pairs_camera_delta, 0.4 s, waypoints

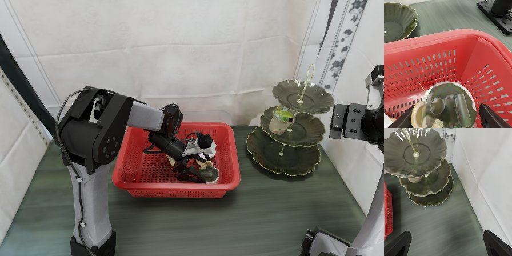R 354 3 551, 20 10 98, 96 18 -21, 92. L 40 129 773, 78 60 20, -30 63 -72, 75. Camera 679, 0 -76 -65

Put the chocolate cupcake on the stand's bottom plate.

L: position x=+7 y=+13 z=+14 rotation rx=-0.4 ry=-0.3 rz=-0.2 grip=+1
